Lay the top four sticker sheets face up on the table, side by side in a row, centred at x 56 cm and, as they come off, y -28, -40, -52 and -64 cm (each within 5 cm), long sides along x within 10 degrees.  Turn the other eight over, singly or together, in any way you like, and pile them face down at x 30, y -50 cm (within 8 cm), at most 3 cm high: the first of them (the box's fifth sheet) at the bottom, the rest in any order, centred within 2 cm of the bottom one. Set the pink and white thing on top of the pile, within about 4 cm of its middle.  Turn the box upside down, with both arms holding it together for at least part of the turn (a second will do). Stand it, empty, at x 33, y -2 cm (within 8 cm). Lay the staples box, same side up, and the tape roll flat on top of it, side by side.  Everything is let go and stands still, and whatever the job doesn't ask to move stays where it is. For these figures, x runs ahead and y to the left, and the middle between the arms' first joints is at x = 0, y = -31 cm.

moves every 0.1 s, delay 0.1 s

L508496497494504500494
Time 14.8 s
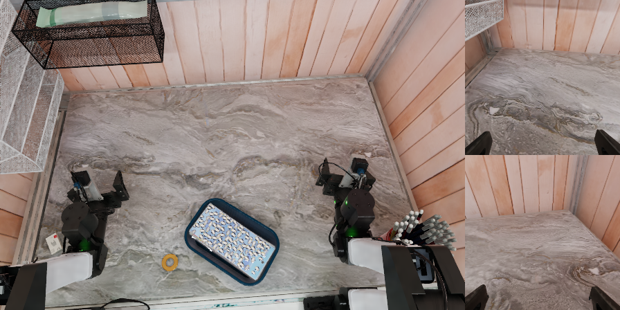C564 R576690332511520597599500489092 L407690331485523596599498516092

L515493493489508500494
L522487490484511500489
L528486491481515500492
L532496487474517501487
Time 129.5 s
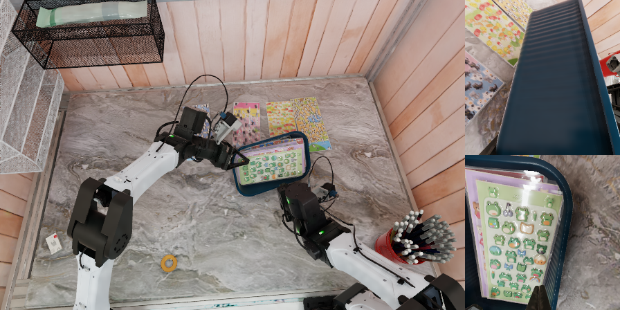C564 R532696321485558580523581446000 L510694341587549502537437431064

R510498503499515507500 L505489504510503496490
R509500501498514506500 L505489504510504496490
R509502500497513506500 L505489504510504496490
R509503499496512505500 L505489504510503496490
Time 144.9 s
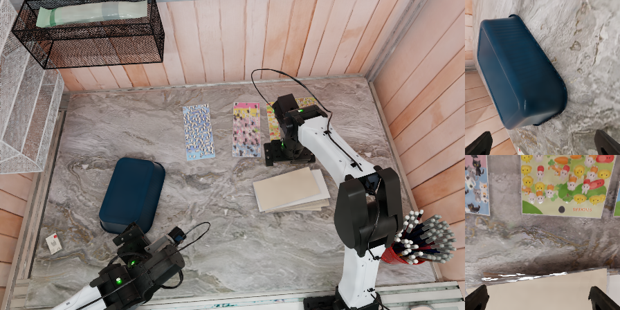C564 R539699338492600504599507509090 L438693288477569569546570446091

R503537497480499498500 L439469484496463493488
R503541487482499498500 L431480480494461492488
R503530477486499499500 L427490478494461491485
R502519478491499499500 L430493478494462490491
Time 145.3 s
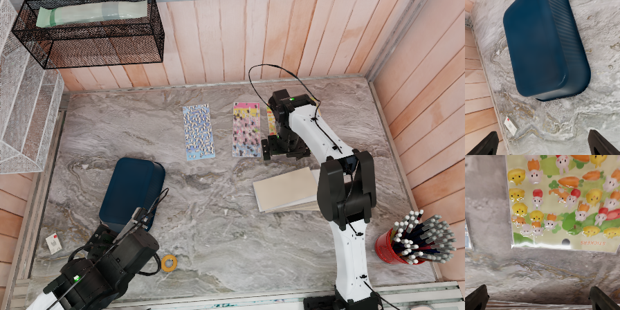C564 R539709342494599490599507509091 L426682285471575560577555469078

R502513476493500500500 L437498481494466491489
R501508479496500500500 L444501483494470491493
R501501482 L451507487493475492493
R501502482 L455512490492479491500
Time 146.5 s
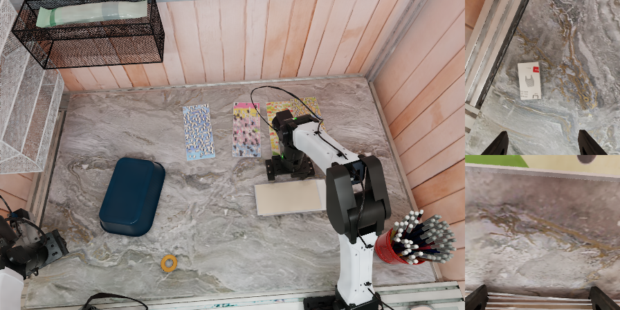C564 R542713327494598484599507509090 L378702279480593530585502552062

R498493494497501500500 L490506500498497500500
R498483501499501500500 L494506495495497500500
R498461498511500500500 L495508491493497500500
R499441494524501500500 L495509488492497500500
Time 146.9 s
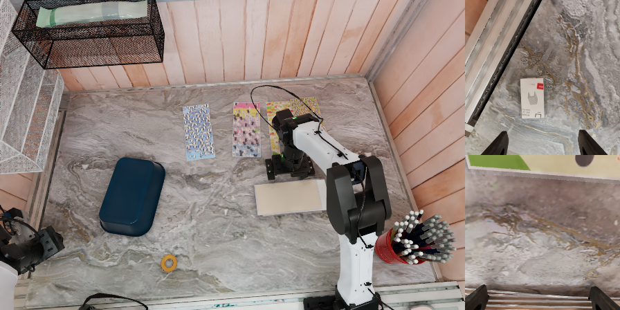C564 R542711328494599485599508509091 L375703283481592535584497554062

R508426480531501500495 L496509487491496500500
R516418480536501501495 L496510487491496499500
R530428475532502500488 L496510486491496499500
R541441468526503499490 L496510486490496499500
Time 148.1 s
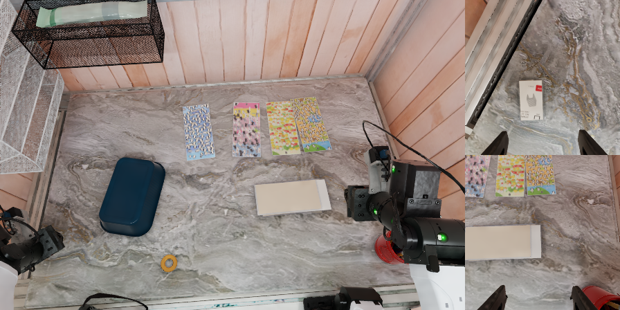C564 R571660298493583555600504508058 L375703284481591536584496554062

R496505499497497501500 L495510485490496500500
R497503499 L495510485490496500500
R497501499 L496509486491496500500
R497501499 L496510487491496499500
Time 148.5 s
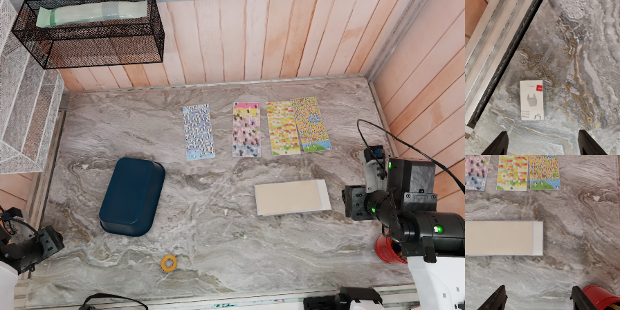C564 R570662299491585552599504510058 L375703283481591536584497554062

R497501499 L496510487491496499500
R497501499 L496510487491497499500
R497501499 L496509487491497500500
R498501499 L496509487491497500500
R498501500 L496509487491496500500
R498501500 L496509487491496500500
L496509487491496500500
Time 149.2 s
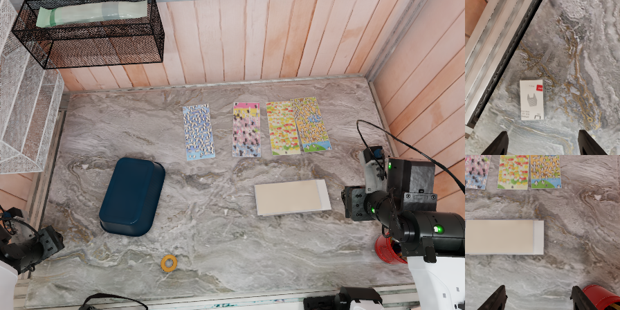C564 R570662298491585552599505511058 L375703283481592535584497554062

L496509487491497500500
L496509487491497500500
L497507488492497499500
L497505490493497500500
L497505490494497500500
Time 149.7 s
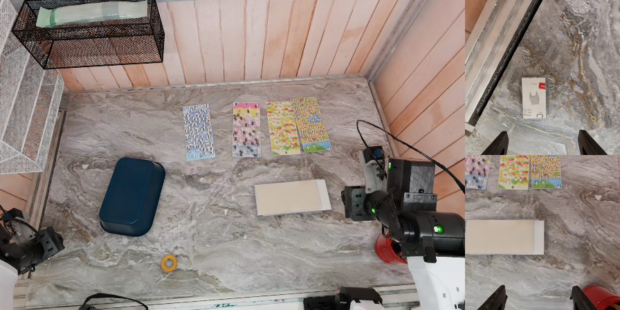C564 R570662298490585552599505511058 L375704283481592533584498554062

L497506490494497500500
L498506490494498500500
L498506490494498500500
L498506490494498499500
L498506490494497499500
R518495484501514499500 L493522496494497499500
R536490467501528499500 L487537502494497500500
R552485452502540499500 L487540503494498500500
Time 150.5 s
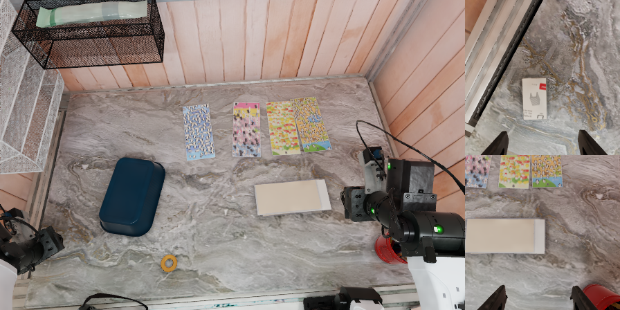C564 R571662297492585552600505508058 L374705283481593532584498554062

R559484444502546498500 L490535501495498501500
R559485443501546498500 L491523499497498502500
R557484444501546499500 L492518498497497502500
R553486442501546498500 L495518494496497501500
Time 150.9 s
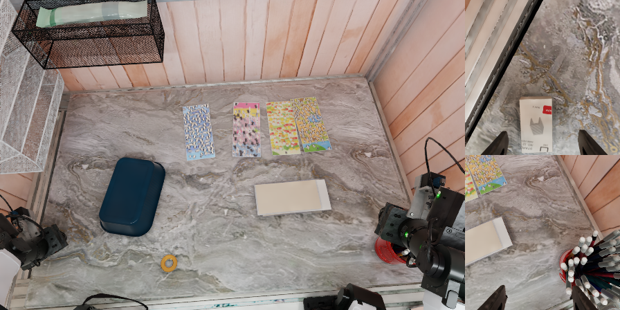C564 R588657282517583553593505463058 L371713286482593532584498554062

R547489440501545499500 L498519493495498500500
R536497436501545498500 L499518491494498500500
R530501433501545498500 L500518490494498500500
R521509434501543498500 L500517489494497500500
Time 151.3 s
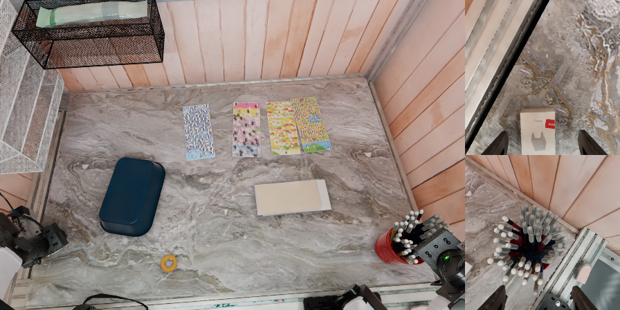C564 R604655265543582537560504420058 L370715287481592533584498554062

R516518433500542499500 L501516488494497500500
R516529438500537498500 L501515488494497499460
R520534441500533494500 L501514488494498499460
R526545449499524490500 L502514488493498499460
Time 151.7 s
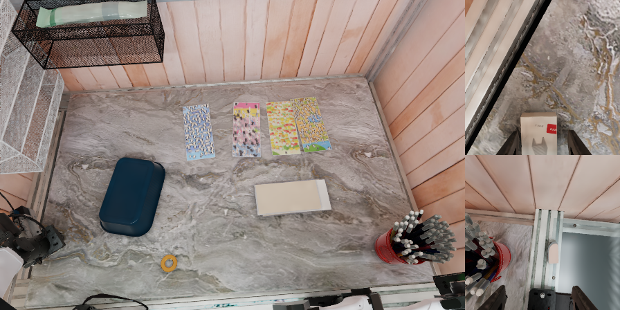C564 R608663245553584511514505401058 L369716288480592533584498555037

R532550454498517487500 L502513487493498499471
R537552459497511484500 L503514487493498499471
R542550460496509481500 L502513487493498499471
R537524471495505482500 L502493487493498499490
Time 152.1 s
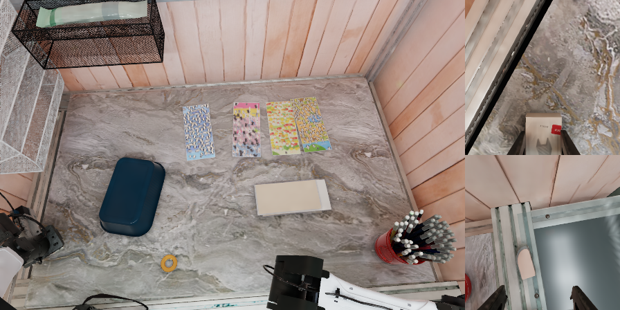C564 R613686232555583499490506401058 L369716288480592534584498555030

R530501481495502484500 L503472487493498499490
R525481489494499486500 L502452487493498499490
R517483492496500489500 L500440489494498500490
R510489495497500493500 L511448491492500498490
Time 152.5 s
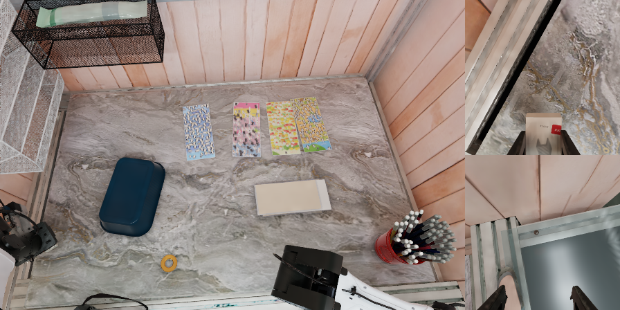C564 R620692227563578496488505401058 L368705289478591535584499555030

R507491495498501495500 L523460491490503496490
R506493496498501495500 L544481504488509495490
R505493496498501496500 L557495515489514496490
R505493496498501496500 L564505525490517498490
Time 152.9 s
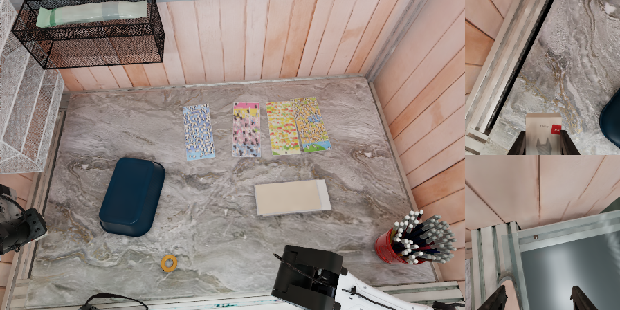C564 R621691227564577496488504401058 L375689295482591537589499546030

R504494496498501496500 L561508529491517499490
R504494496498501496500 L556508534493516501490
R504494496498501496500 L553508538494516502490
R504495496499501497500 L553507540496516503490
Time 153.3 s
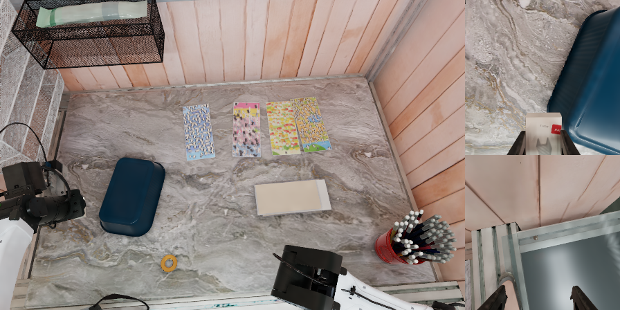C564 R621691227565576496488504401058 L399690308495593536598497521030

R504495496499501497500 L552506543497516504490
R503496497499501497500 L553506545498517504490
R503496497 L553506546498518504490
R503496497 L531506531498511504490
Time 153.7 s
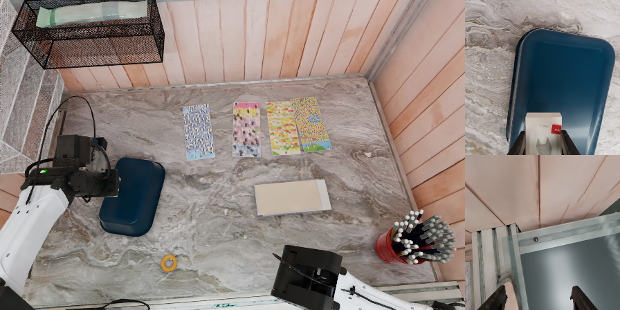C564 R622691227565576495488504401058 L419690323504594535600497497030

R503497498 L511507514498504504490
R502497498 L495507500498500505490
R502497498 L491507498497498505490
R502497497 L491507498497498505490
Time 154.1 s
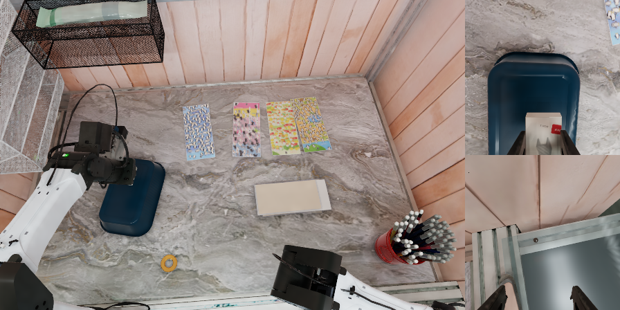C564 R622691227566575495488504401058 L427690329507593536599497489030

R502497497 L492507498497499505490
R502497497 L492507498497499504490
R502497497 L492507498497499504490
R502497498 L492507498497499504490
R502497497 L491507498497498505490
R502497498 L491507498497498505490
R502497497 L492507498497499504490
R502497498 L493507498497499504490
R502497497 L493507498497499504490
R502497497 L493507498497499503490
R502497497 L494507498497499503490
R502497498 L494507498497499503490
R502497498 L494507498497499503490
R502497498 L494507498497499503490
R502497497 L494507498497499503490
R502497497 L494506498497499503490
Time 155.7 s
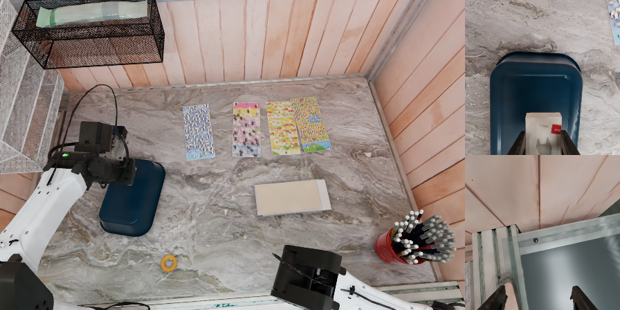C564 R622691227566575495488504401058 L426691329505593535599498490030

R502497497 L495504498498499502490
R502497498 L496501499
R502497498 L497500499
R502497498 L497500499
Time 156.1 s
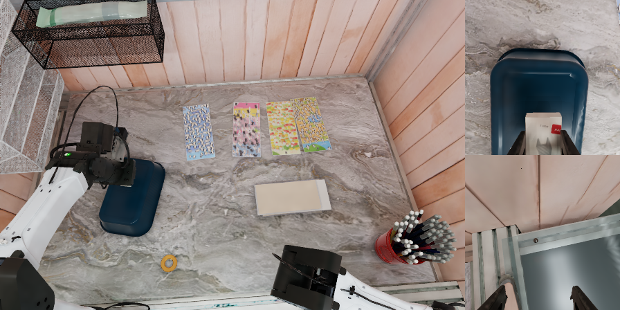C564 R622691227566575495488504401058 L425692329504594534599500490030

R497507507500494501500 L497513499
R493516517500488504500 L497527500
R489524525500483507500 L497528499
R486528529500481509500 L497525499
R485530530501480510500 L498514502
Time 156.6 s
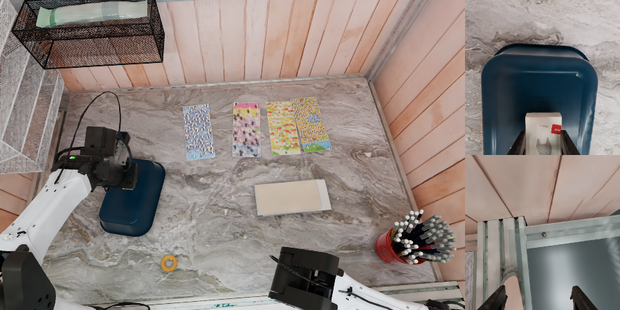C564 R620695231563577502499503400058 L425698328504595532600500490030

R484531529501481510500 L498509503
R488531522501486508500 L498508500501500501520
R492532516501490506500 L498508498500500501520
R497531508500495503500 L498508497499500501518
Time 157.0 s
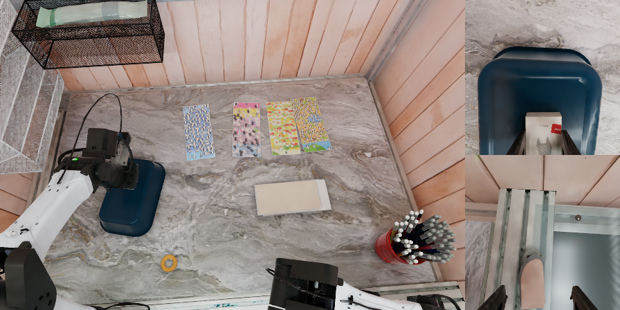C564 R615704238555583513516504401058 L425699329504594534599500490039

R503527503 L498507497
R506518500 L499490495
R508511498499499497500 L500473494
R508504498499499496500 L511469475499507500505
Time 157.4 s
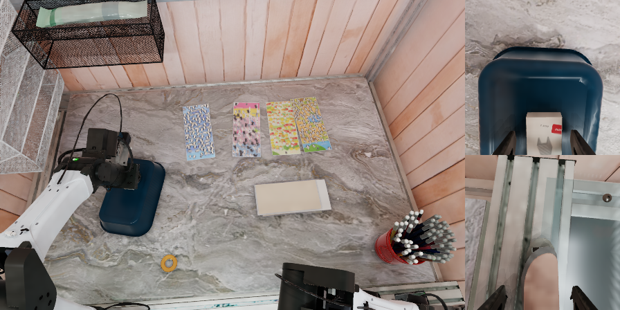C564 R613713239550585515519506402058 L425698329503594534599500490048

R506502499499500497500 L522468457500514500505
R503501499500500498460 L533479433499521500509
R501501500500500499460 L541491419498526501506
R500502500500500500461 L543500415497528500509
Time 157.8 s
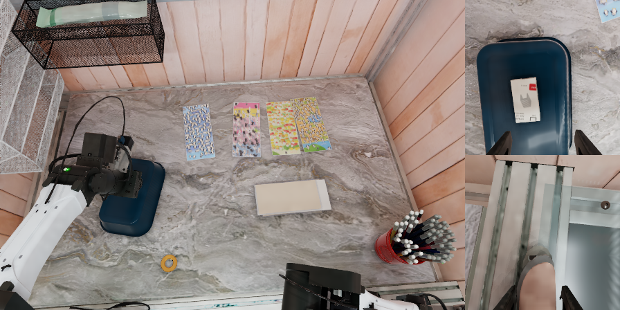C564 R615714239553584515520504402035 L431689319507593536597502477057

R500502500500500500471 L543502416496528500506
R500502500500500500471 L542501418497528500509
R499502500500500500471 L541501418497527500506
R495485500 L528513421497523500507
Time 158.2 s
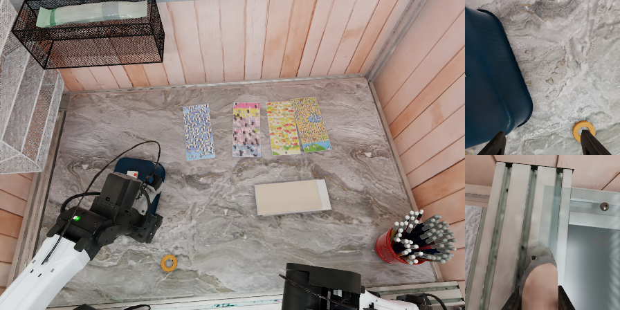C564 R615714239553583514520504402030 L448687294517593532585502447068

R492467500 L516524425496518501505
R488449501 L492547439496509501500
R487438501 L477561451497503501500
R483433504500502504490 L477547474
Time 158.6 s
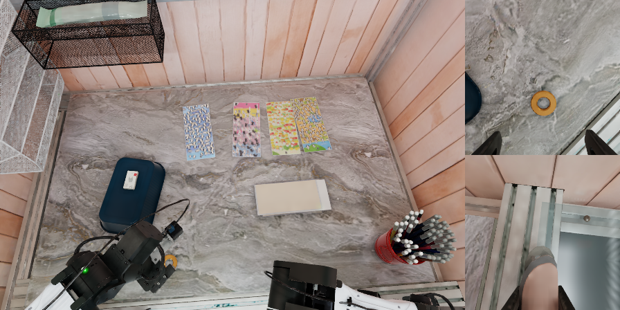C564 R616702238558581513521501402030 L454696270524594524569501428074

R480434506500503507490 L491522491
R482428507499504506490 L505501504503498497500
R483427504498506506490 L505499504503498497500
R482436513498500507490 L502501502
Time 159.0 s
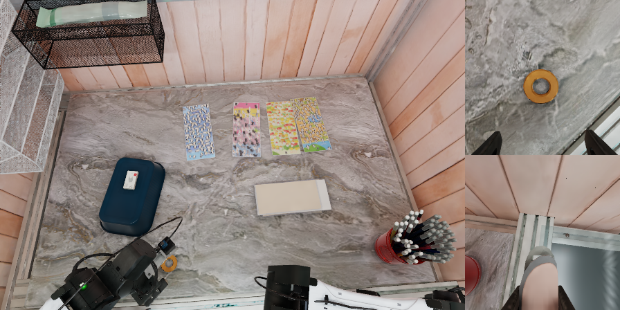C564 R615675240561579512522498402030 L449704266523595523570500429074

R480445522498494507490 L502501501
R477462539499483507490
R475472549499476507490
R473483555499470507490
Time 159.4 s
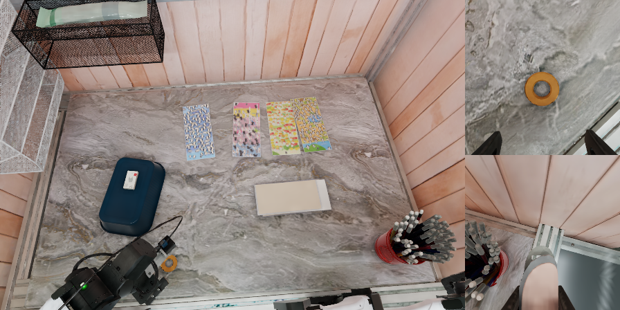C564 R611655251557579522540497408030 L449704266523594524571501429074

R473486556499469506490 L501502499
R470489555499468505490 L500502499
R467490555499468504490 L499502498
R460494553498468504490 L498503498
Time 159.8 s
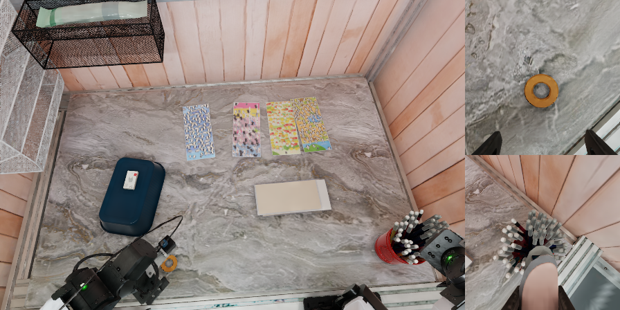C564 R601650270537582544576500435030 L450703266524594525571501430074

R455498553498467503490 L498503498
R450506552498468502490 L498503498
R449512552499469502490 L498503498
R449524549501472501490 L498503498
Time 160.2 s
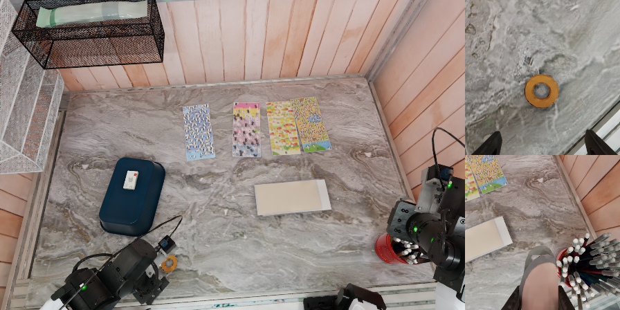C564 R584651286511585552597503476030 L450703266524594525571501430074

R449536546501475501490 L498503498
R449545541502478500490 L498503498
R450546541505481500490 L499503498
R451546541507483501490 L499502499
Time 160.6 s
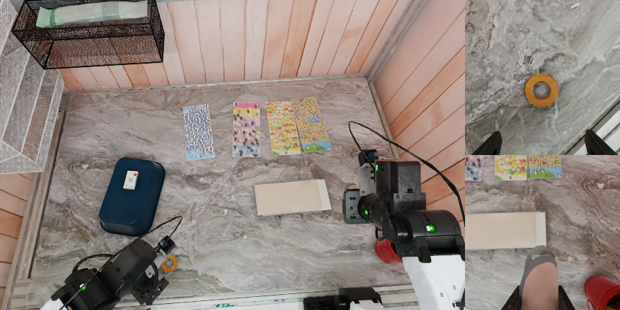C564 R566666297491588546599504510030 L450704266524594525571500430074

R451544542508484501490
R451544543509484502490
R449545544509484502490
R462543536509488503490
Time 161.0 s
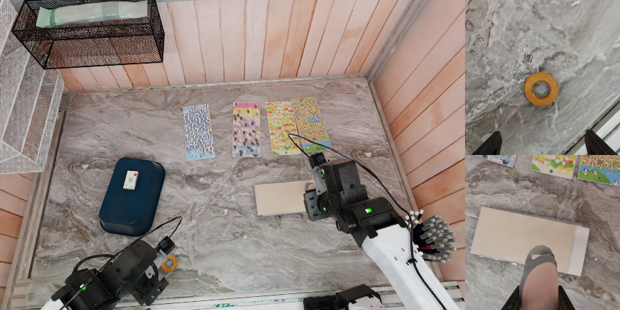C564 R550685304481589542595505532030 L450704266524594525571500430074

R474541529509492503490
R488522520509497502490
R492505516508499502490
R494493514508499502490
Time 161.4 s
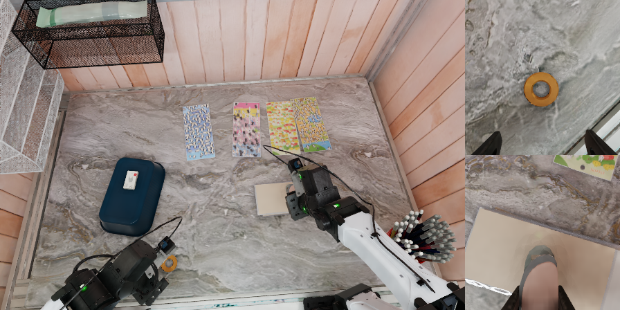C564 R544700309477587543592505539030 L450704266524594525571500430074

R497494510505500501490
R498497505503500500490
R499499503
R499499502
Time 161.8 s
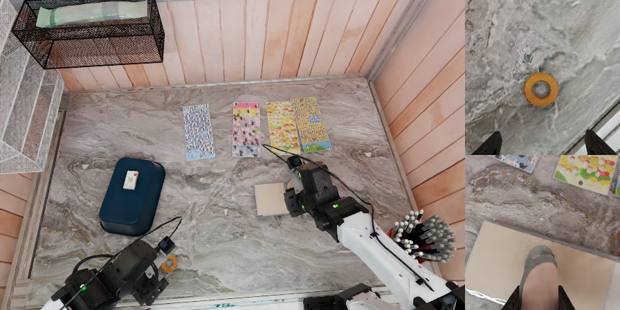C564 R543698312475585546592505540030 L450704266524594525571500430074

R499499502
hold
hold
hold
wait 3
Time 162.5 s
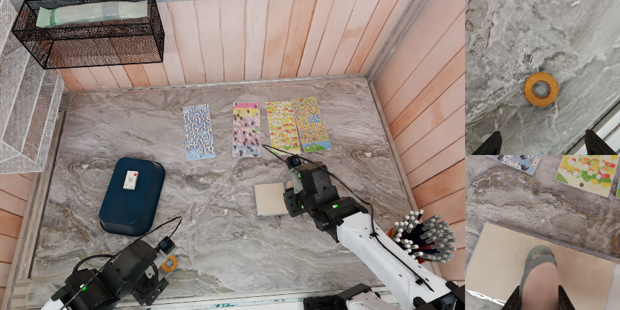C564 R542698312475585547591505540030 L450704266524594525571500430074

hold
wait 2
R503513501 L506517507
R505525502500502500490 L511535515500499500500
R505531501 L512536515
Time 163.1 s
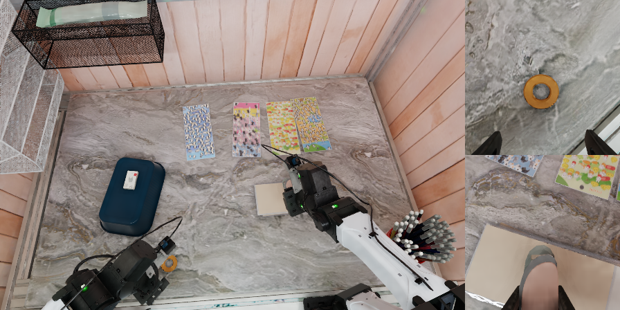C564 R542700312475584547591505541030 L450707267524594525571500430074

R504527502 L512527515
R502511506 L515509516505500495500
R502501507504501501490 L514503515505500495500
R502498505503501501527 L509506510503500497500
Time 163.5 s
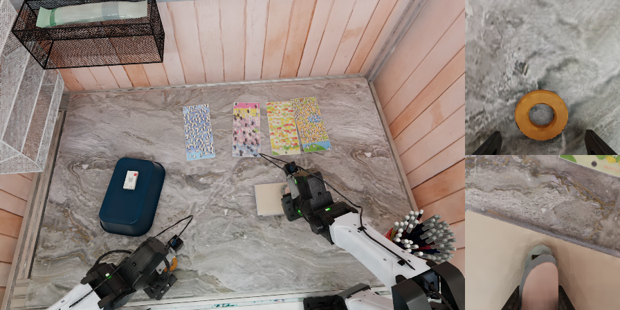C564 R542708311475585546591505540030 L452716269522595523572500430074

R503500502501501500527 L505507506
R504501500500501500523 L503507504
R504502499 L502507503
R505486498 L499508500
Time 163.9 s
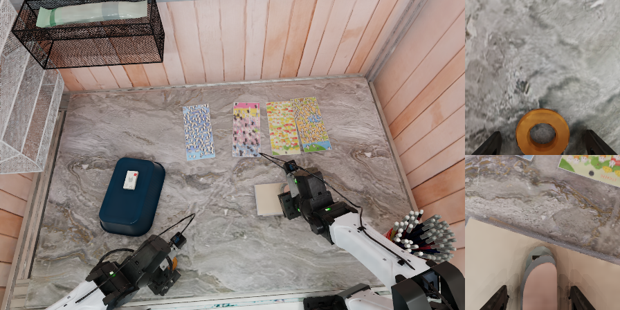C564 R542707313474584548591505541055 L454717271524593526572501430074

R505470496 L497509498
R506455496 L495509496497500503460
R506446498 L494509495496500503460
R516461510498505499500 L493509494496500504460
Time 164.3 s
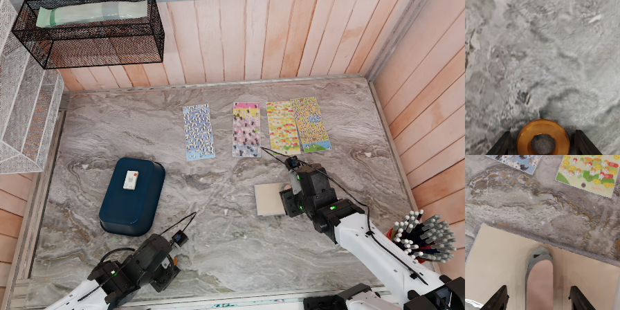C564 R542698313474583550591505540055 L456717273526592528572501430050

R526479521494507498500 L492509493496500504460
R535497537492510498500 L492510493496500504460
R537506547492510499500 L492509493496500504460
R536508554494510500500 L492487493496500504490
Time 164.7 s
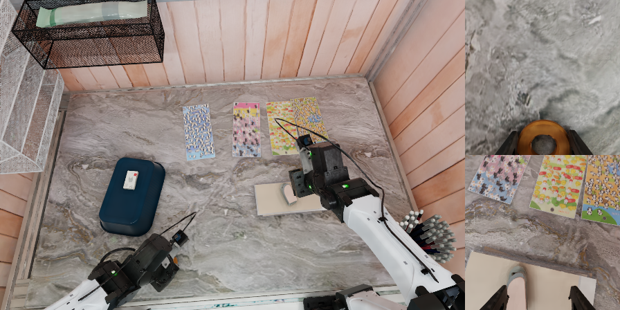C564 R549690324480584551595504531055 L456717273526592528572501430045

R535505557496510501500 L492464493496500504490
R534503559498510501500 L494441495496500503490
R534503559498510501500 L497428499
R534506558497510501500 L483441507496494503490
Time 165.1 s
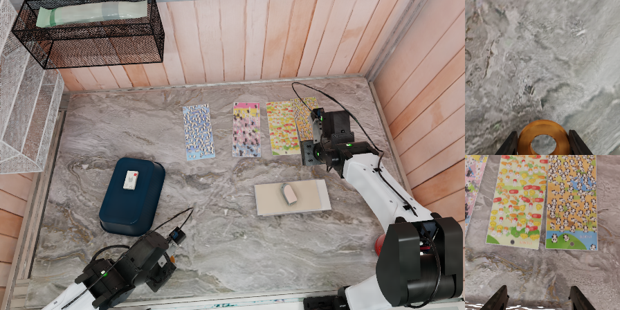C564 R559693345488586550598504518055 L456705274527592529572501431045

R535509557496511501500 L469457514494488506490
R526523546496509501500 L453480531493479506490
R518536536495506501500 L449492546493475504490
R510531516495504501500 L446501557494472502490
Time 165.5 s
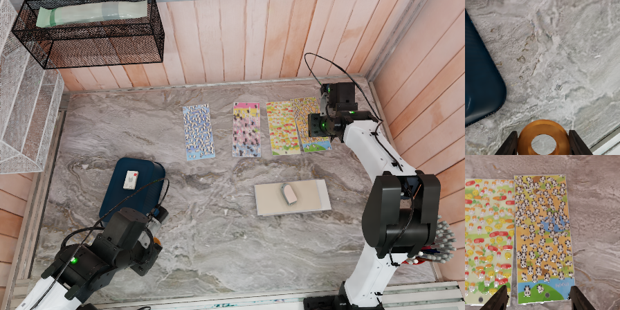C564 R568697366492586551600504509055 L446691283519593532584502446045

R506517507497503501500 L450500563497472500490
R505500502 L454496569501473498490
R505493503 L456493574504472498490
R505493503 L472492554505481498490
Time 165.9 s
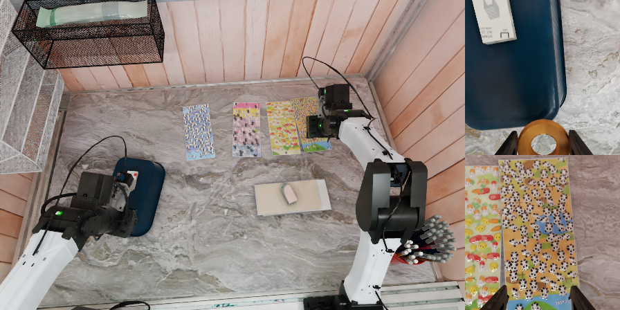C564 R568704368492588547600505507055 L427694300505596529598502478045

R505493503 L488492532504490498490
R505493503 L498493512503496499490
R504495502 L501493507
R502497501 L501494507
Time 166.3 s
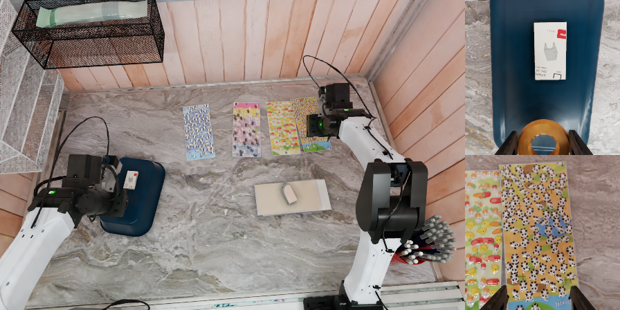C564 R568703369492587548600505507055 L421694309502595532599502490045

R502499499 L501494507
R502499499 L501494507
R502499499 L501494507
R502499499 L501494507
R502499499 L501494507
R502499499 L501495506
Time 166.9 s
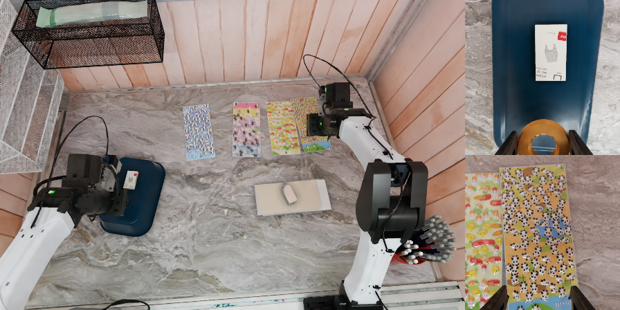C564 R568703369492587548600505506055 L421693310502595533600501490045

R502499499 L501498503
hold
hold
hold
